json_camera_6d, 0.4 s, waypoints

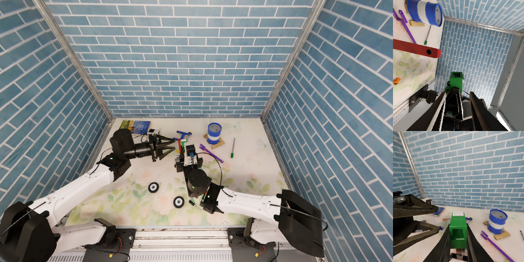R -48 70 619, -26 -77 59, 96 -15 22, 25. L -102 58 621, 95 -14 28, 6 -79 -61, 41. Camera 801, 1 -64 -77
{"right": {"position": [-0.048, 0.070, 0.619], "rotation": [0.084, -0.626, -0.775, 0.963, -0.148, 0.224], "gripper": 0.025}, "left": {"position": [-0.102, 0.058, 0.621], "rotation": [-0.307, -0.595, 0.743, 0.058, -0.791, -0.609], "gripper": 0.041}}

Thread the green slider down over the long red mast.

{"right": {"position": [-0.052, 0.065, 0.608], "rotation": [0.121, -0.603, -0.789, 0.957, -0.140, 0.253], "gripper": 0.000}, "left": {"position": [-0.101, 0.054, 0.620], "rotation": [-0.289, -0.602, 0.744, 0.047, -0.785, -0.617], "gripper": 0.042}}
